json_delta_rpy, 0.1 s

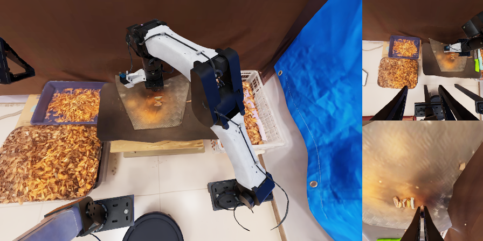R 425 30 48, 4 3 -100, 100 2 4, 8. L 279 272 326, 49 -2 -87, -2 -100 1, 61. Camera 60 8 549, 39 -12 -91, -14 -99 7

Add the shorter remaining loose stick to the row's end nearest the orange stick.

{"right": {"position": {"x": -1.7, "y": -1.1, "z": -5.0}, "rotation": {"roll": -0.4, "pitch": 0.6, "yaw": 1.0}, "grip": 0.01}, "left": {"grip": 0.66}}
